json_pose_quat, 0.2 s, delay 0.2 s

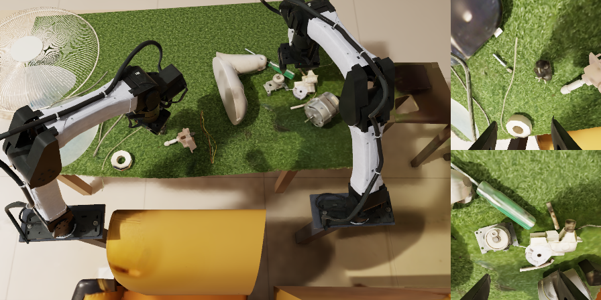R 412 -263 97, 3 -4 -100, 3 -100 4, 64. L 258 161 107, 17 17 -97, -51 -83 -23, 51. Camera -168 -25 1036, 34 -2 -94, -5 -100 1
{"right": {"position": [0.412, -0.263, 0.097], "rotation": [0.019, 1.000, 0.016, 0.013], "gripper": 0.064}, "left": {"position": [0.258, 0.161, 0.107], "rotation": [0.104, -0.954, 0.276, -0.058], "gripper": 0.051}}

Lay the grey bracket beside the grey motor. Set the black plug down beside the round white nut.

{"right": {"position": [0.417, -0.215, 0.080], "rotation": [0.074, 0.990, -0.110, 0.048]}, "left": {"position": [0.276, 0.138, 0.065], "rotation": [0.001, -0.988, 0.154, 0.004], "gripper": 0.052}}
